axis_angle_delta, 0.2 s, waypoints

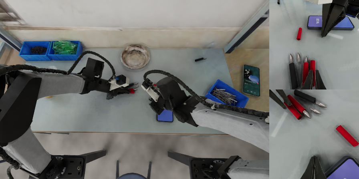R 286 -65 14, 37 42 -83, 74 -67 0, 3. L 320 50 23, -3 -87 -50, -100 2 1, 7. Camera 96 2 602, 37 2 -93, 2 -100 -2

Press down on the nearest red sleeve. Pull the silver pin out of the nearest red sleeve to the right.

right position: 0.0 0.1 0.4; rotation: 0.21 -0.10 0.97 0.4; gripper: 0.1
left position: 0.1 0.1 -0.2; rotation: 0.87 0.10 0.48 0.7; gripper: 0.6
